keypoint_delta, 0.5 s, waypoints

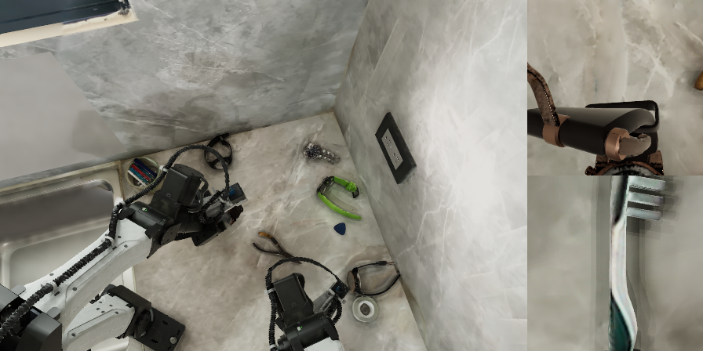R 89 846 4, 12 99 11, 72 -1 -70, 11. L -94 800 225, 48 84 25, 44 1 -90, 48. Camera 864, 0 93 38, 100 0 0

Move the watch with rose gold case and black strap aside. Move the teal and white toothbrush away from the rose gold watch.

R499507496480501520522500482 L500500500498500504502500495
